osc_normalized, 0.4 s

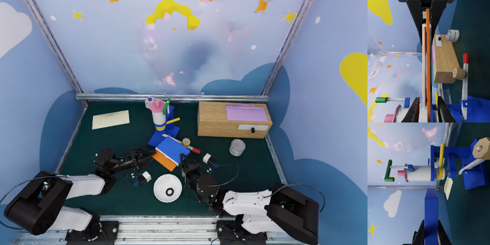R 240 -60 197, 89 45 -3, -2 -3 -100, 14. L 257 64 192, 36 -93 -1, -4 -1 -100, 24. Camera -131 -47 880, 63 -2 -77, -1 -100 2

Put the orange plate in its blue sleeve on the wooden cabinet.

[0.000, 0.000, 0.000, -0.002, -0.002, -0.002, 1.00, 0.029, 0.183, 0.102, -0.157, 0.309, 0.116, 0.49]
